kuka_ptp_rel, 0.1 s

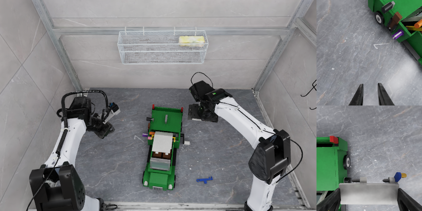R joints 28 109 102 -63 14 34, 402 -136 184, 38 -7 -92, -15 -99 1, 83. L joints 7 85 71 -55 23 47, 339 284 182, 38 -36 -85, -69 -72 0, 24. Camera -111 65 899, 63 0 -78, 0 -100 0

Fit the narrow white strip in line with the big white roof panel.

R: PTP_REL {A1 1.99, A2 -0.18, A3 0.55, A4 -1.74, A5 0.15, A6 1.95}
R: GRIP(42.2)
L: GRIP(24.3)
